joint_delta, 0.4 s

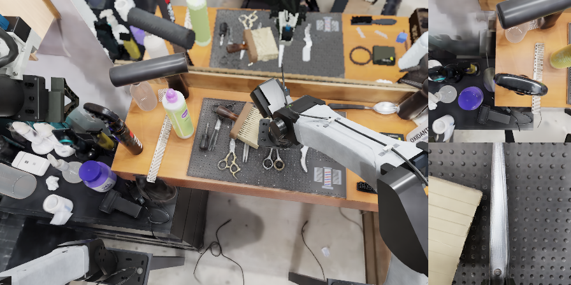R joints 36 119 83 -41 9 36, 365 -74 31, 27 0 -96, -1 -100 0, 13. L joints 13 76 98 -84 5 11, 270 355 323, 49 2 -87, 1 -100 -1, 92. Camera 55 5 714, 38 12 -92, 13 -99 -7

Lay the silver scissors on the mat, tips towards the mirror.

R498503480507497499487
